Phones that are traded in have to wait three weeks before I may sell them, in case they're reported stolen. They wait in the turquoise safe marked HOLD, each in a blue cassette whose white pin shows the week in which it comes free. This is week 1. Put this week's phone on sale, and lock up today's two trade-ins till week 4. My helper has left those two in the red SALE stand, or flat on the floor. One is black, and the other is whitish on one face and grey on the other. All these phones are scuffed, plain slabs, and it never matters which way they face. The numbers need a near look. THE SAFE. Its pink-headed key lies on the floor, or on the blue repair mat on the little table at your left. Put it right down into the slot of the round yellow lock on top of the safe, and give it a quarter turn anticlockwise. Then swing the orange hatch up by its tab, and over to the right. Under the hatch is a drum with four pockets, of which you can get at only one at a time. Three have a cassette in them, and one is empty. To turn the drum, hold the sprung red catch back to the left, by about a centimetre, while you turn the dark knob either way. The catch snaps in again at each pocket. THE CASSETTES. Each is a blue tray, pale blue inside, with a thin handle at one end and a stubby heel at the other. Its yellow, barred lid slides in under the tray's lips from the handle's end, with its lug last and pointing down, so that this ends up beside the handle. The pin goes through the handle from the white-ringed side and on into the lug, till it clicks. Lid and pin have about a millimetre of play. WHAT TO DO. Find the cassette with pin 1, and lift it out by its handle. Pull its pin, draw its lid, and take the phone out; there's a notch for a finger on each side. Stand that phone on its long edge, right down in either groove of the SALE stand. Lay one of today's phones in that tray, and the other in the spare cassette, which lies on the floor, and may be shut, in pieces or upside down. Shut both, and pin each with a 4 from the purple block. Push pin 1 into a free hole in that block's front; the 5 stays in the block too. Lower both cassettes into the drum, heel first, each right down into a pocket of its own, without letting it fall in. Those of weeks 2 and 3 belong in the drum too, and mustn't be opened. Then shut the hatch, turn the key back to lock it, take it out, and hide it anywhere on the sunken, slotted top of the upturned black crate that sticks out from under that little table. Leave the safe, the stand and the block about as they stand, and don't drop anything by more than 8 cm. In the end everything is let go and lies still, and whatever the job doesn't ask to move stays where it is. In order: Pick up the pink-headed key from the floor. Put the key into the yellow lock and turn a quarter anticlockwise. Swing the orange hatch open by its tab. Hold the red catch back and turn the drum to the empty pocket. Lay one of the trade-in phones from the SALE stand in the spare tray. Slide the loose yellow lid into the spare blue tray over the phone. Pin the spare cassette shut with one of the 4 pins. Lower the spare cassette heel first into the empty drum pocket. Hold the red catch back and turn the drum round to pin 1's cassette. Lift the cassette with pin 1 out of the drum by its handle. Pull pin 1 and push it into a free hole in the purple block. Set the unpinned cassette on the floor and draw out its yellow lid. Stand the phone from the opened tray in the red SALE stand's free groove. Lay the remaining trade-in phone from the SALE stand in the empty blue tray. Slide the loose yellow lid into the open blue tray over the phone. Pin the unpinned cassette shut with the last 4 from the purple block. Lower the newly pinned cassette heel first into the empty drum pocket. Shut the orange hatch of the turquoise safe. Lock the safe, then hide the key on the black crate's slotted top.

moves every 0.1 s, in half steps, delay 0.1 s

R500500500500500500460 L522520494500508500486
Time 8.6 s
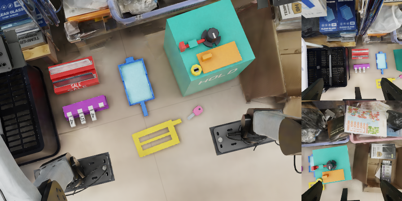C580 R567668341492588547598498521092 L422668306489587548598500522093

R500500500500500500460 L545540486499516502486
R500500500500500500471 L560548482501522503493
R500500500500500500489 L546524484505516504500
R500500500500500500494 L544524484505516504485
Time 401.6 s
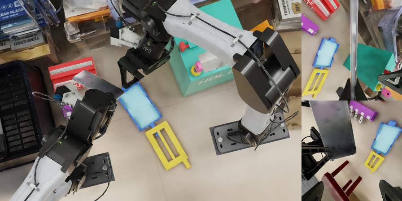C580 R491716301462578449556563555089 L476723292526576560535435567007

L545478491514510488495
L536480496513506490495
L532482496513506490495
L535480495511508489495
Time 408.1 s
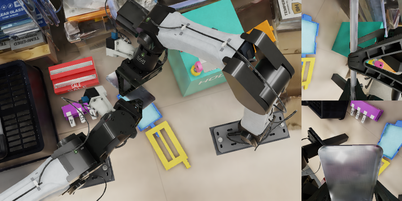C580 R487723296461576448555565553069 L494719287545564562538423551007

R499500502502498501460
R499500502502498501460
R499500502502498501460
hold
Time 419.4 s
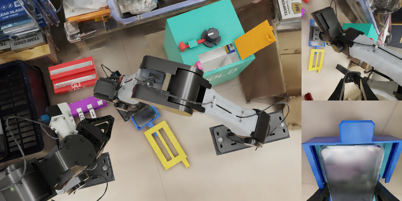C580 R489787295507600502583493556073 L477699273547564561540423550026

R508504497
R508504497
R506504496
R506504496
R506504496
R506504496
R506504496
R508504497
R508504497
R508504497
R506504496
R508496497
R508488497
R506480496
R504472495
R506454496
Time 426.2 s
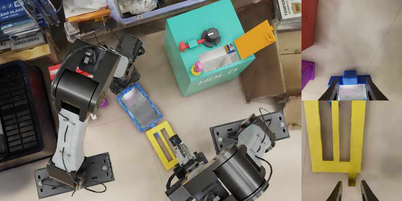C580 R529782247490598519585498553031 L478781314499600504583499555044

L495504491
L495504491
L497502492
L497502492
L499502493
L498500495
hold
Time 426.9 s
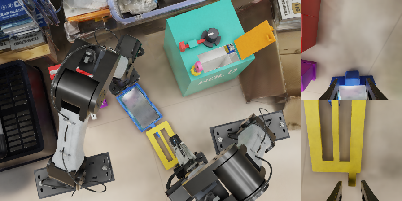C580 R529782247490598519585498553031 L477781313498600503583500555044

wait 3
R503504497500504500500 L506504492497498501500
R507506494499508502500 L511506485497494501500
R509512495497508501500 L512512486497492501500
R510520498498508499500 L512518486497492501500
R514524504501506498500 L511520489
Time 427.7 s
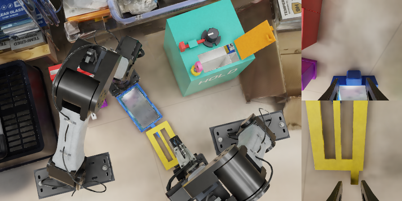C580 R528782246489598517586500551031 L477782311497600502582501557044

R514526508 L510520496
R511522505 L510516502
R510522506 L511516505
R508522506500502500500 L511516505
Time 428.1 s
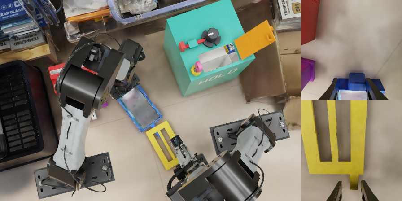C580 R529785246490598517587501550031 L477785310496600500581503558044

R508522506 L510514506505500498500
R513516510 L512508507
R517512511504500495500 L511504505
R515508511 L508502501
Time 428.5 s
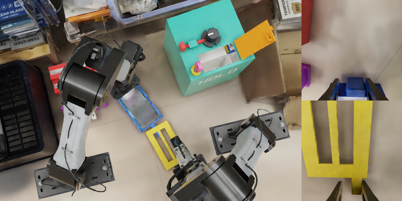C580 R528787245488598516587503550031 L478787310497600501581502559044

R513508510 L508502501
R513508510 L510502502
R513508510 L510502502
R512506507 L508502501
R510504506 L506500500
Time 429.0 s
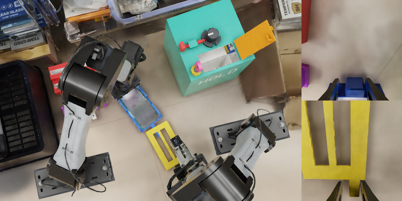C580 R529788246489598517587501550031 L478788310497600502581501558044

R507502505 L504500500
R507500505
R507500505
R505500504
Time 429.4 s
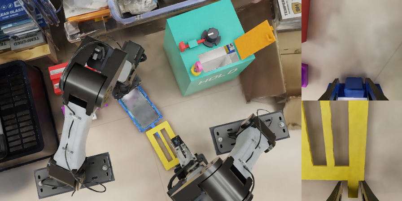C580 R529788246489598517587501550031 L478788310497600502581501559044

R503500503
R501500503500500500469 L502500501498500499460
R501500503500500500469 L502500501498500499460
R500500500500500500488 L502500501499500497474
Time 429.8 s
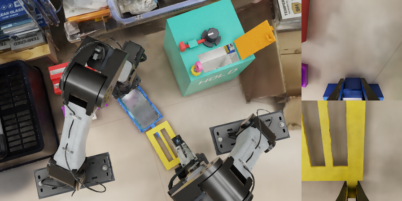C580 R530788246489598517587501550013 L478788310497600502581501559028

R500500500500500500488 L502500501499500497474
R500500500500500500488 L502500501498500499474
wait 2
L503500503
hold
L501500503
L501500503
hold
R504498500500496500490 L501500503503500499490
R509496499498492499490 L501500503504500502490
R513494501498488499490
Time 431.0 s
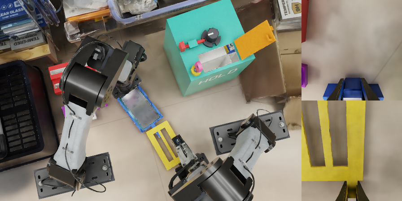C580 R530788247489598517587501550014 L479788310497600502581501559028

R513494499497484501490
R512492496497482501490
R511490494496482500490
R498492495495486502490
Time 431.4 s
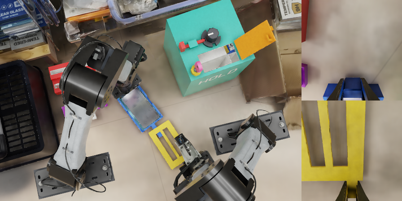C580 R534788248489598517584500555014 L479788310497600502581501559028

R488492497495492502490
R481492499495494502490
R476492501494496504490
R475492503494496504490
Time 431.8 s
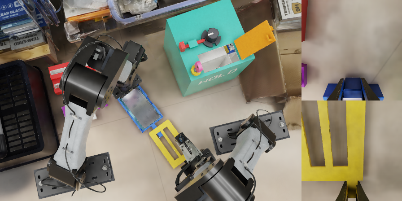C580 R534788249489598516582499558014 L479788310497600502581501559028

R477492503497496503490
R480492500497496503490
R483492495496496505490
R483492493496498505490
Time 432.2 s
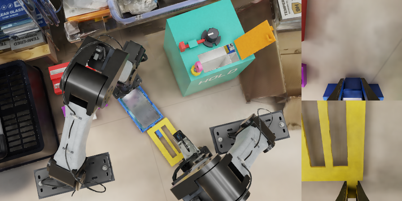C580 R533788251490598516581499558014 L479788310497600503581501559028

R484492491496498505490 L496500498
R484492491496498505490
R484492491496498505490
R486494492
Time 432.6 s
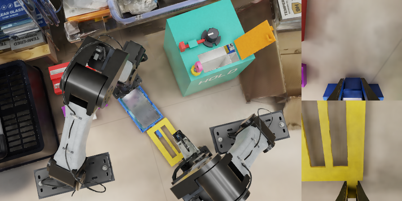C580 R533788251489598515581500558014 L479788311497600503581501559028

R489496495 L496500498
R492498499 L496500498
R494498500 L496500498
R496498498 L496500498
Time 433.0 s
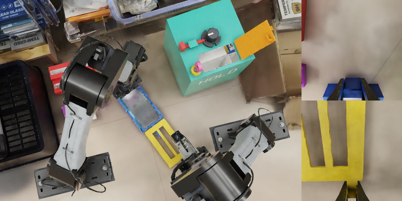C580 R532787250488598514581501559014 L479788311497600503581501558028

L496500498
L496500498
L496500498
L496500498
R497500503 L496500498
R496500505 L496500498
R492500508 L496500498
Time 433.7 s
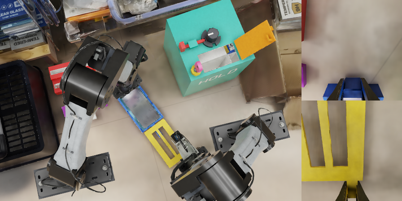C580 R531787250488598514581502559014 L479788311497600503581501558028

R492500510 L496500498
R490500509498498499490 L496500498
R492502510 L496500498
R492502508 L496500498
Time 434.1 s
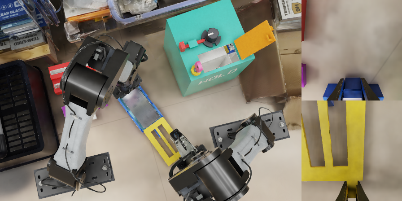C580 R530787252488598514581502558014 L479788311497600503581501558028

R496504505497498497490 L496500498
R500504504 L496500498
R502504501 L496500498
R503504499 L496500498
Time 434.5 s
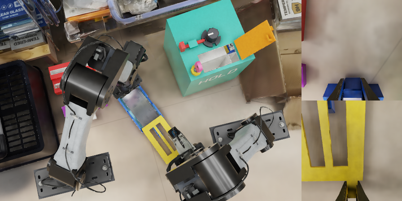C580 R529787253488598513581502558014 L479788311497600503581501558028

R503504499 L494500498
R503504499 L496500498
R503504499 L496500498
R503504499 L496500498
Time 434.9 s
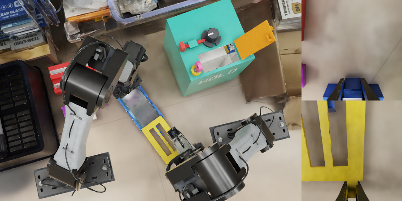C580 R529787253488599513581502559014 L479788311497600503581501558028

L494500498
L494500498
L494500498
L494500498
L496500498
L494500498
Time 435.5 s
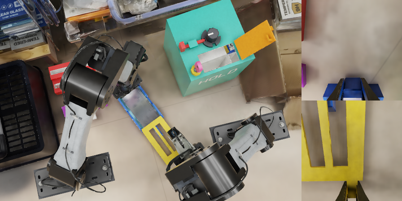C580 R529787253488598513581502559014 L479788311497600503581501558028

L494500498
L494500498
R504500502499500497508 L494500498
R504500506498500495500 L496500498
R501500509 L494500498
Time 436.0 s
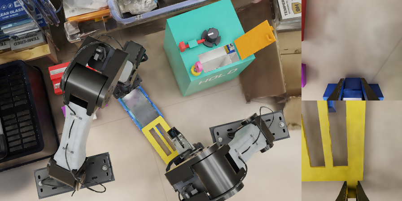C580 R529787253488598513581502559014 L479788311497600503581501558028

R501500509500498496500 L494500498
R500498511 L494500498
R495498511 L494500498
R491498516 L494500498
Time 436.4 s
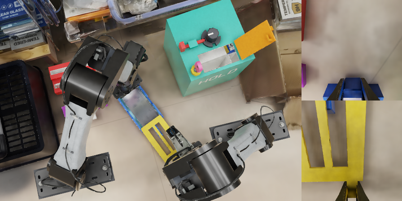C580 R529787253490599511581501559014 L479788311497600503581501558028

R487498521506500502500 L494500498
R487498521506500502500 L494500498
R489496521507498503500 L494500498
R486496522507498505500 L494500498
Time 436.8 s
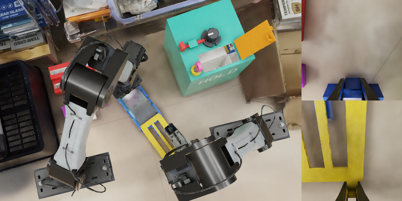C580 R528788255491599510581501559014 L479788311497600503581501558028

R486496522507498505500 L494500498
R490496520507498505500 L494500498
R493496517507498503500 L494500498
R495496513507498503500 L494500498
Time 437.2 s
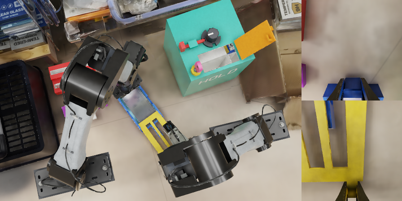C580 R526788257490599510581502558014 L479788311497600503581501558028

R495496511507498503500 L494500498
R495496511507498503500 L494500498
R495496511507498503500 L494500498
R495496511507498503500 L494500498
R495496511507500503500 L494500498
R496496509506500502500 L494500498
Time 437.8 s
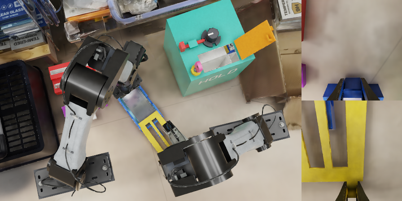C580 R526788257490599511581502559014 L479788311497600503581501558028

R496496509506500502500 L494500498
R497498507 L494500498
R498498506 L494500498
L494500498
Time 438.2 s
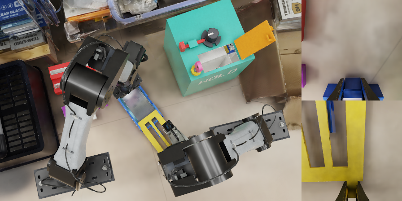C580 R526788258489599513580501560014 L479788311497600503581501558028

L494500498
L494500498
L494500498
L494500498
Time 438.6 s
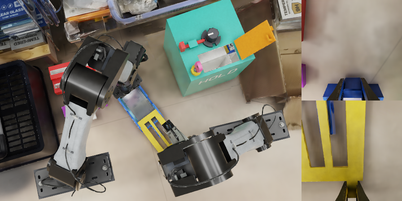C580 R526787259489598514580500560014 L479788311497600503581501558028

L494500498
L494500498
L494500498
R490498513 L494500498
R478498528 L494500498
R469500539 L495500496
R466500540 L495500496
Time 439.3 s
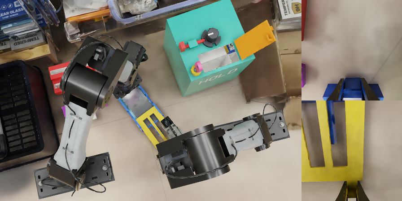C580 R524787262489598514581501558014 L479788311497600503580501560028

R466502540 L495500496
R463500541 L494500493
R461500542 L494500493
R460500544 L494500493
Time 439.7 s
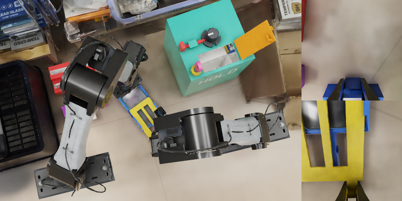C580 R518787269489598514581501558014 L479788311497600504580500560028

R460500544 L496500494
R459500541 L496500494
R466500536 L498500495
R468500530 L498500495
